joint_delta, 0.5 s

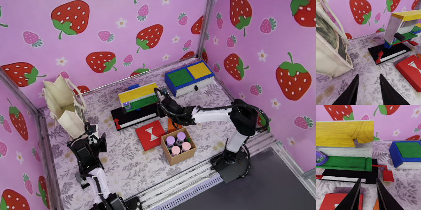R joints 41 91 54 1 33 23, 386 -89 159, 87 4 -49, 3 -100 -3, 32. L joints 8 65 31 5 30 16, 345 268 163, 82 -39 -42, -43 -90 0, 45. Camera -185 196 1096, 50 -24 -83, -43 -90 -1

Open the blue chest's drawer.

R380411397519379420501 L500500500500500500501
